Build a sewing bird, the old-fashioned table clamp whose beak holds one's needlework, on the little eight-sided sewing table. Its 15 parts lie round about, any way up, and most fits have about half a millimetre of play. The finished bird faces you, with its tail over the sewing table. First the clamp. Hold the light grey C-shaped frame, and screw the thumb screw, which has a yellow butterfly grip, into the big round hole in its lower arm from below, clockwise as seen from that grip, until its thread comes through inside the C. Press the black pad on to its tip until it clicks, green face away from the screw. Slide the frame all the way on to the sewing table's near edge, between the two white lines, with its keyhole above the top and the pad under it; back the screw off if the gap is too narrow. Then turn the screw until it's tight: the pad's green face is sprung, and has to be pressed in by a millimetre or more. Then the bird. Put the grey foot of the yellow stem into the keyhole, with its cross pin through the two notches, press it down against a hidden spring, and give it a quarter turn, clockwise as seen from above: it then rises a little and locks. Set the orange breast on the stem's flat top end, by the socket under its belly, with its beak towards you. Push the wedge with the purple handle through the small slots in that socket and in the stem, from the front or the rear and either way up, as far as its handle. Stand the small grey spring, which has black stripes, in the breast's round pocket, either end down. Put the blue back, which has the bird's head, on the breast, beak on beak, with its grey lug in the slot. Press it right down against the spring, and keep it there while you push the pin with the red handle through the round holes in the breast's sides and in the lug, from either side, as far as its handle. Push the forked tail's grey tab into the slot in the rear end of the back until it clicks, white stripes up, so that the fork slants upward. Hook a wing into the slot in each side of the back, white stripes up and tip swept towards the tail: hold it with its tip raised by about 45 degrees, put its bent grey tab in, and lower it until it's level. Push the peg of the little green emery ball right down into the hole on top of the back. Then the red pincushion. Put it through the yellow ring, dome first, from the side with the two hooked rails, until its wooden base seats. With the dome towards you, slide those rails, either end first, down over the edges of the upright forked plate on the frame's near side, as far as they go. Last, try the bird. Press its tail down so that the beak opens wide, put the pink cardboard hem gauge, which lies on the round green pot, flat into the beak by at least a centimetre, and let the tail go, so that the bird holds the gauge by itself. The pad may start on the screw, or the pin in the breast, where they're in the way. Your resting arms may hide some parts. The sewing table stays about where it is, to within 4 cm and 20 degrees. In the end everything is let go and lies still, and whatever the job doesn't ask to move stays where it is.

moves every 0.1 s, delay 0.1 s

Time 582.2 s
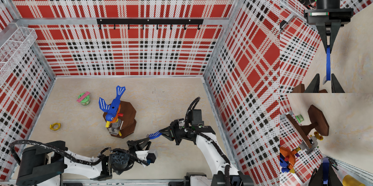C551 R528689341422555528533576443007 L516684327572514568535577446019

L500504500
L500503500
L500503500
L500503500
L500503500
L501503500
L501503500
L501502500
R492487505504498496494 L490492500496498499500
R484475511508496493494 L480481500493496497500
R472456520513494487494 L463463501488493494500
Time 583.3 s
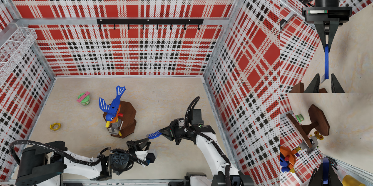C551 R526686341422556528537577448007 L513683327571516569537575445019

R467446526516495482494 L452451502484490492500
R465443530517496479494 L450458502482489494500
R467449532516498477494 L453474502482490498500
R469458533514500476494 L460488504482491502500
R469463532514500475494 L462490505483491503500
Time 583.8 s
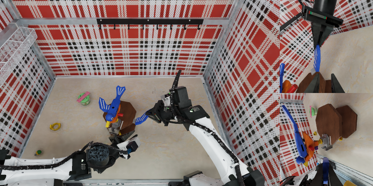C551 R507656351428561533557579479007 L496660326567515573555556438019

R475482525509502480494 L461488505483491502500
R481499519504504485494 L461485503484491500500
R490516513499506489494 L458486503484490499500
R491517511498506492494 L455487502483490498500
R495512510499506495494 L447485502481489497500
